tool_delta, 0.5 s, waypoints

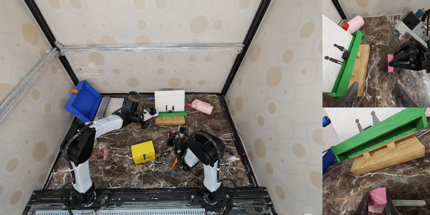R 72 840 477, -21 31 93, 89 45 5, 23. L -29 743 506, 87 48 15, 10 14 -99, 55. Camera 897, 0 77 64, 100 0 0

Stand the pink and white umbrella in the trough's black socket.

R503498500501501499490 L499500501501500500501
